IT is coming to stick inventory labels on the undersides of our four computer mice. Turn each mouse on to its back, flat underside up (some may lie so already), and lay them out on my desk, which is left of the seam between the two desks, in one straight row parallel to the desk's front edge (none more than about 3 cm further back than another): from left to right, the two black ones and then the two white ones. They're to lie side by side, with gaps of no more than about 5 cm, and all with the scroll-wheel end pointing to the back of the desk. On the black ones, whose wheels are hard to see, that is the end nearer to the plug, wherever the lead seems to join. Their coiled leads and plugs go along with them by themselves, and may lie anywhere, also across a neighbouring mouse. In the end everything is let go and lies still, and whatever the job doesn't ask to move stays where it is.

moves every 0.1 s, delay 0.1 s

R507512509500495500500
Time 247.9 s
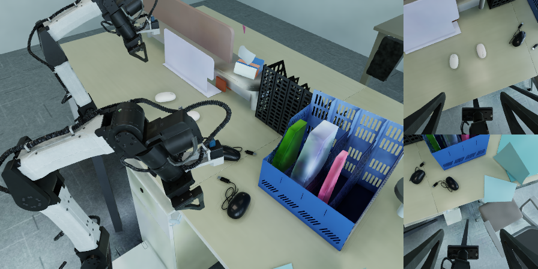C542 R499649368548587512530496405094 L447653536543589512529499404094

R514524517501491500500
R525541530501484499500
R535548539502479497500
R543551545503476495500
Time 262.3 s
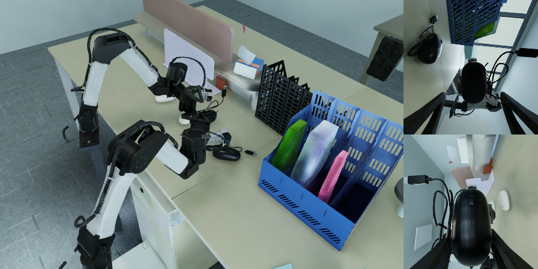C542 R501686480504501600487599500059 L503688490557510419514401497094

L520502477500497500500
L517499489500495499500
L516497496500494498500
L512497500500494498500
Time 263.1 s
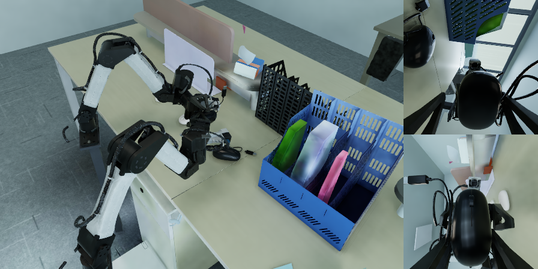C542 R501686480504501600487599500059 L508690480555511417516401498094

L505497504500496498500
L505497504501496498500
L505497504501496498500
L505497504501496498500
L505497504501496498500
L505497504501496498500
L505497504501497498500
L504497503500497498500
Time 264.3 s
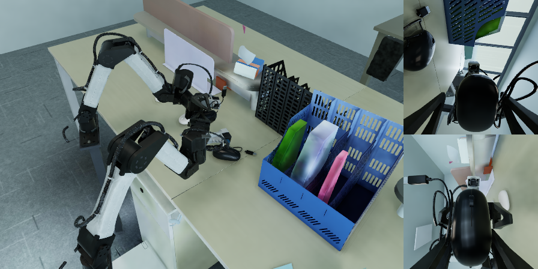C542 R501686480504501600487599500059 L509689481557511419515401498094

hold
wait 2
L501499501500499500460
L500500501500499500460
L500500501500500500460
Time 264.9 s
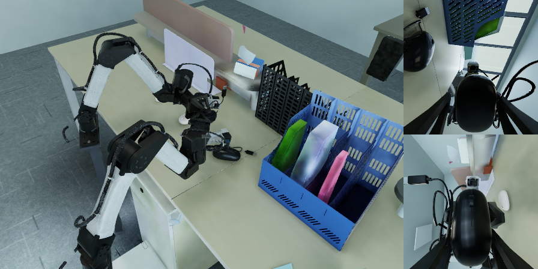C542 R501686480504501600487599500059 L509689481558510419514401498067

L499501500500500501460
L499501500500500501460
L499501500500500501460
hold
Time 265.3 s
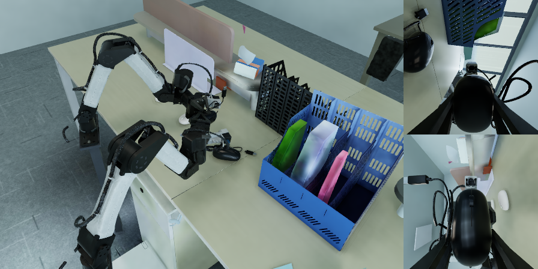C542 R501687480504501600487599500059 L509689481558510419514401498058

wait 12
R500499500500501500536
R499499500500500500536
R499499500500500500530
R500502499 L500498500
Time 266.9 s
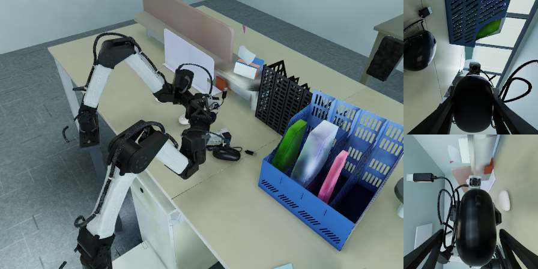C542 R501686480504500600488599501093 L509690481558512419517401498058

R500503500 L500496501500500497490
R500504500 L500496501500500497490
R500505500 L500496500500500497490
R499506487498500502500 L500496500500500497490
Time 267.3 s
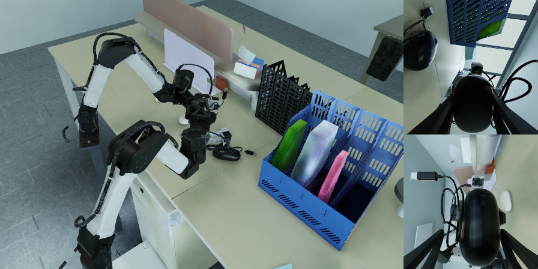C542 R501685480504499600489599502093 L509690481558512419517402498058

R498506474498500502500 L500496501500500497490
R492501456497500503500 L498501505504495501490
R489494441497500503500 L496506510508490505490
R481477444 L490512516516485511490
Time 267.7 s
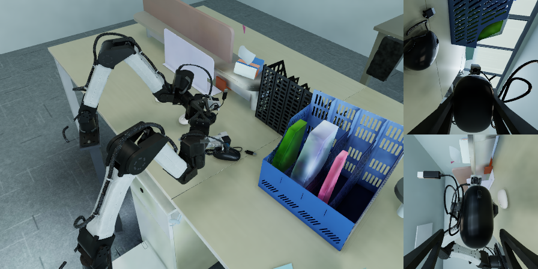C542 R501686473505500600488599501093 L509692482559514421520402497058

R474467454 L486511521522483513490
R471474467498498502500 L479513524528485516490
R473487473496498504500 L472521525532487519490
R485507481494499507500 L462530526535492524490
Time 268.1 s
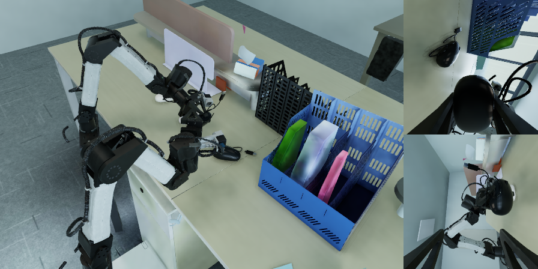C542 R494670459505494600495600507093 L504696488567538436537408484058

R493523488491500510500 L456531527537496527490
R498529493491500511500 L450524530538501528490
R498528493491500511500 L447514531539505527490
R498527493491500510500 L442509531538510528490
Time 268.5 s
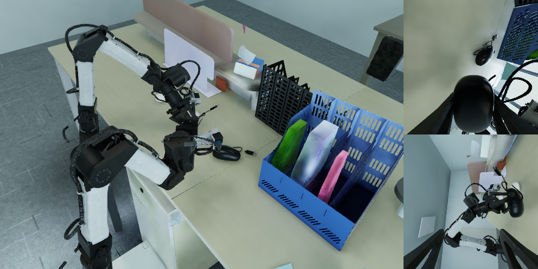C542 R492667457504493600496600507093 L491706495552575459562433458058

R498527493491500510500 L437508531537514530490
R498527493492501510500 L434510531535518531490
R498526493492501509500 L431512532533520532490
R499525493492501509500 L442522527526518527490
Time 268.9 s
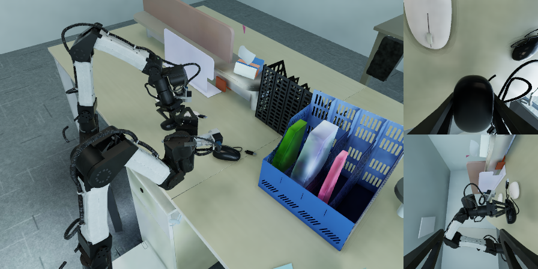C542 R492668457503494600495600507093 L475710502524596483569471433058

R499524494492501509500 L455530522520515522490
R499523494492501509500 L472533515512510515490
R499524494492501509500 L479536510507506512490
R499523494492500509500 L488528506504504507490
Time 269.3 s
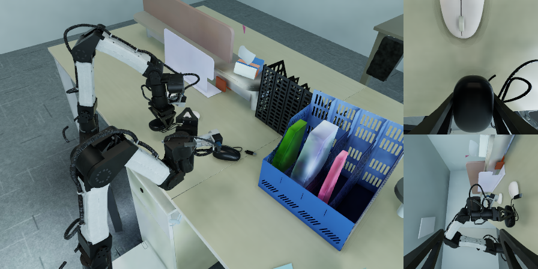C542 R492668457503494600494600506093 L463717507504600498562496422058

R498523494493500509500 L496520504503502503490
R498523494493500509500 L500513503
R499522494493501508500 L500509503
R499523494493501508500 L498508502
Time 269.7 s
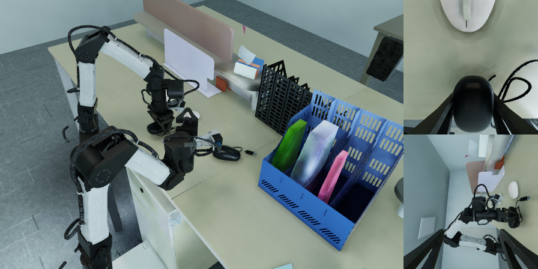C542 R492669457504494600494600506093 L462722508501600500561499421058

R499522494493501508500 L497507502
R499522494493501508500 L496507502501501502490
R499522494493501508500 L496507501501501503490
R498522494493500508500 L495507501501501503490
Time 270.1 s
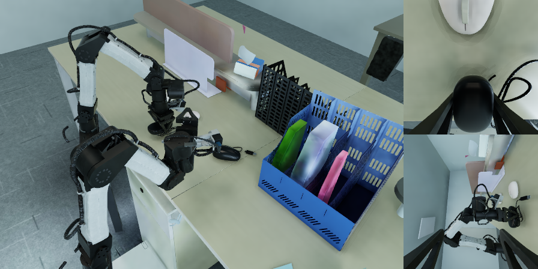C542 R492669457504494600494600506093 L462722508502600500561499421058

R498523494493500508500 L495507502501501503490
R499522494493501508500 L495507502501501503490
R499522494493501508500 L495507501501501503490
R499523494493501508500 L496507501501501503490
R499522494493501508500 L496507502501501503490
R499523494493500508500 L495507502501501503490
R500500500500500500500 L500500500500500500490
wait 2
R500504500
R500506500498500502500
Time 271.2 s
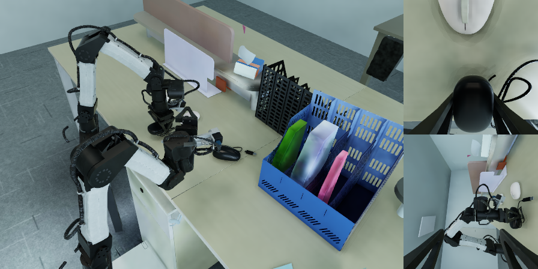C542 R492667457503492600496600508093 L462722508502600500561499421058

R500506500498500502500
R500506500498500502500
R500506500498500502500 L500500500500500500536
R500506500498500502500 L500500500500500500536
R500506500498500502500 L500500500500500500530
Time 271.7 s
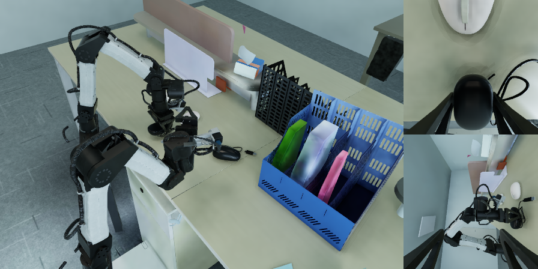C542 R492667457503492600496600508093 L462722508502600500561499421077

R500506500498500502500
R500506500498500502500
R500506500498500502500
R500506500498500502500
R500506500498500502500 L500484500
R500506500498500502500 L500468500
R500505500 L515449492500506497500
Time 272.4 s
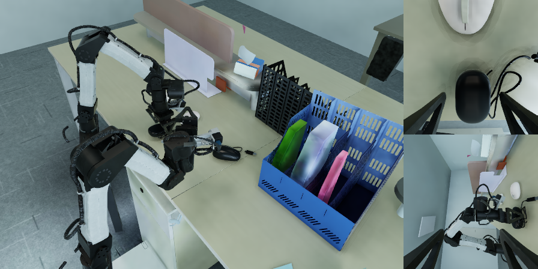C542 R492667457503493600496600508093 L462722508502600500561499421093

R500504500 L528436484500512493500
R500503500 L543441474501520489500
L547454469502525489500
L551474466503528490500
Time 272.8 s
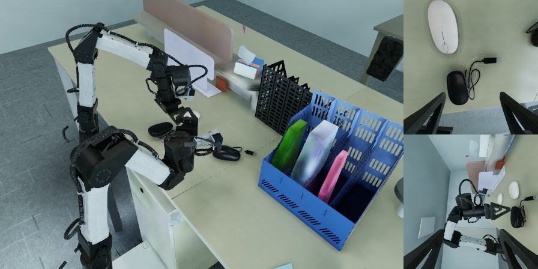C542 R492668457503494600495600507093 L476703502516599500550492414093

L557491466505530490500
L561503466506531489500
L567505465506531486500
L575507465506531481500
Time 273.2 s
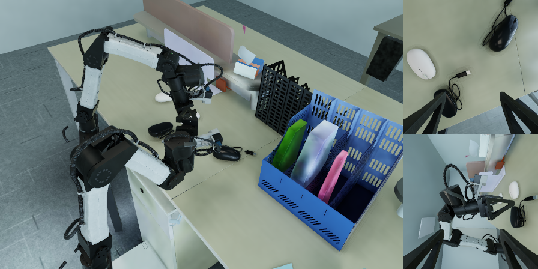C542 R492668457503494600495600506093 L493699491526597497522491403093

L579510464506530479500
L577517465506529479500
L576521465506527479500
L562522472504522482500
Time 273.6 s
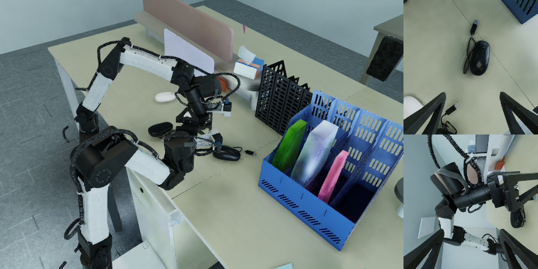C542 R492668457503494600495600506093 L514705481539592493492495400093

L551521478503517485500
L534510486501511489500
L525500489500507491500
L518495491499504493500
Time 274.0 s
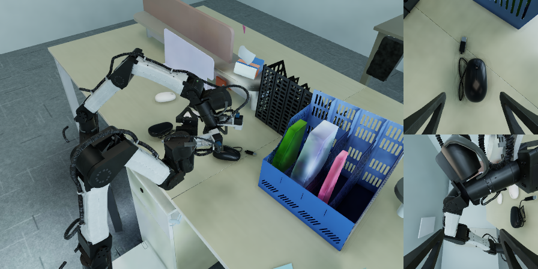C542 R492668457503494600495600506093 L525713476546588490478501403093

L515495492498503494500
L513498493498503495500
L511500493498502496500
L511500494498502496500
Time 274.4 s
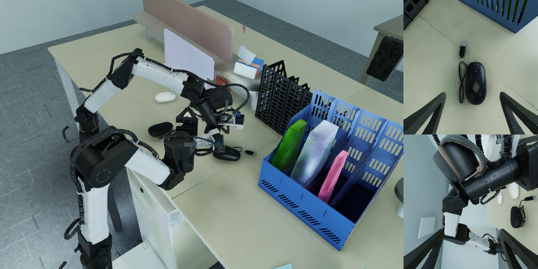C542 R492668457503494600495600506093 L526711476548587490476502403093

L510500494498502496500
L510500494498502496500
L510501494498502497500
L509501494498502497500
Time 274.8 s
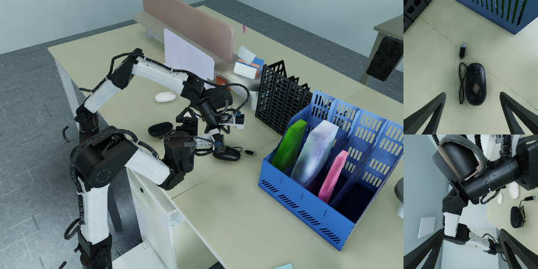C542 R492668457503494600495600506093 L527711476549587490476502403093

L509501494498502497500
L509501494498502497500
L509501494498502497500
L509501494498502497500
L508501494499502498500
L506502495
